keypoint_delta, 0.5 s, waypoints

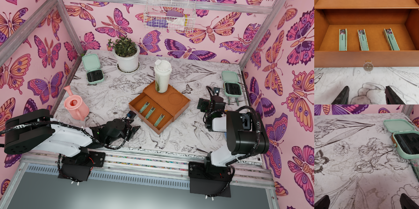R 322 783 516, 23 48 85, 97 -5 -23, 91. L -93 801 375, 58 53 62, 72 1 -69, 47. Camera 851, 2 85 53, 100 -3 0

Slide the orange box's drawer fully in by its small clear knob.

L503497500497496506503496499
